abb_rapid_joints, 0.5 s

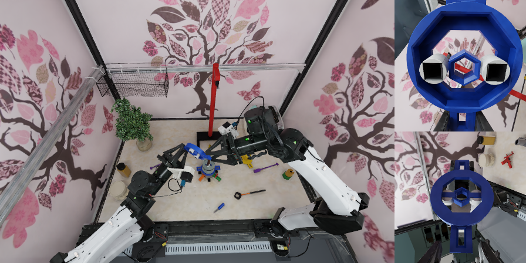R joints 45 81 105 -60 -42 68, 157 9 431, -3 91 -42, -4 -42 -90, 40. L joints -40 37 31 21 2 70, 220 112 381, 72 -64 27, -3 -42 -91, 24. Camera -127 63 894, 65 -1 -76, -3 -100 -1
T_ROB_R: MoveAbsJ [45.3,80.5,104.6,-59.5,-42.1,68.4], vmax, fine, tool0;
T_ROB_R: g_MoveTo 39.6;
T_ROB_L: MoveAbsJ [-40.3,37.0,31.0,21.3,1.7,69.5], vmax, fine, tool0;
T_ROB_L: g_MoveTo 23.9;

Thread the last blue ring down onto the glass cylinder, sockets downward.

T_ROB_R: MoveAbsJ [47.2,80.7,102.5,-55.1,-39.9,71.0], vmax, fine, tool0;
T_ROB_R: g_MoveTo 40.8;
T_ROB_L: g_MoveTo 0.0;
